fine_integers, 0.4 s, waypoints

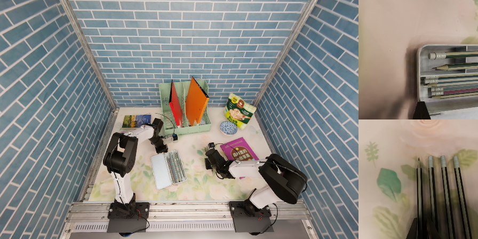R 274 -141 15, 63 9 -77, 16 -99 1, 11. L 318 133 39, -5 -39 -92, -94 -30 18, 0. Camera -123 64 885, 64 -2 -77, -1 -100 1
27434,-14066,1518,-29028,-2355,-10528,1126,31804,13265,3914,22641,-16058,2606,0

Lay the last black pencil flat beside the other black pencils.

27475,-13756,1803,-28820,-2299,-10433,1006,31460,13480,2938,22788,-15962,2289,0
